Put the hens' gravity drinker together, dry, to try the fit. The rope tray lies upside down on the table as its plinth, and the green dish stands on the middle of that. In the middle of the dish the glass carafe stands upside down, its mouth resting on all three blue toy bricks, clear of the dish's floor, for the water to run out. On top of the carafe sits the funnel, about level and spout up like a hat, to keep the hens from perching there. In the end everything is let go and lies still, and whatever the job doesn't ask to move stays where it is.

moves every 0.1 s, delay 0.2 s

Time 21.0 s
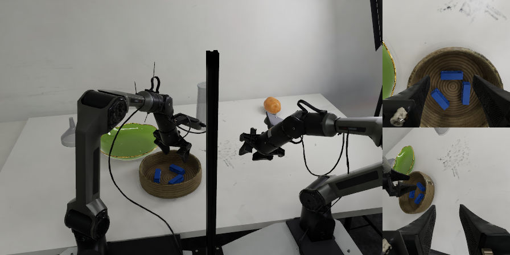C530 R539655475455574550588548508042 L483672497517596521578500437076

L500507500
L501514500
L501520500
L502522500
L502520499500499500500
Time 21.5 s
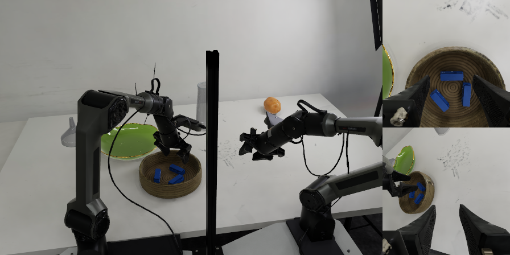C530 R539655475455574550588548508042 L483676497517596521578500437076

L502516500
L502513500
L501511500
L501510500
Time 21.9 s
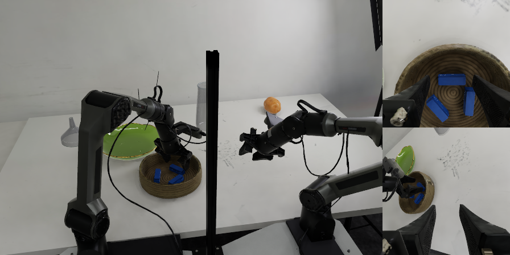C530 R539655475455574550588548508042 L484680497517596522578500437076

L501511499
L501511499
L501508499
L501505500
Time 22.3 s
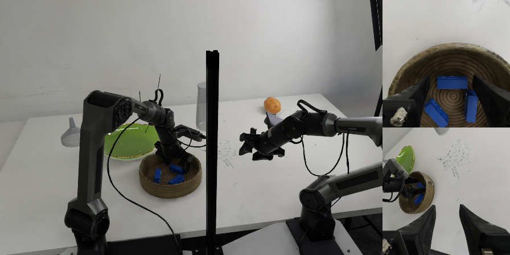C530 R539655475455574550588548508042 L484683497517596522578500438076

L501503500
L501502500
hold
hold
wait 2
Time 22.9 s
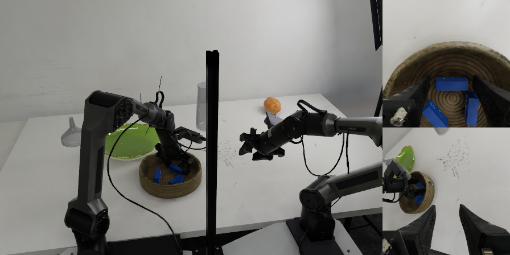C530 R539655475455574550588548508042 L484684497517596521578500437076

hold
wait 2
L500500500500499500487
L500500500500499500487
L500500500500499500493
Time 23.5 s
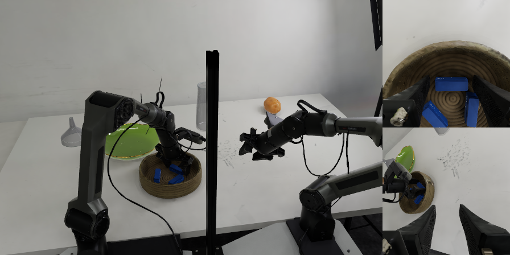C530 R539655475455574550588548508042 L484685497517596521578500437070

hold
hold
hold
L499500501500500500480
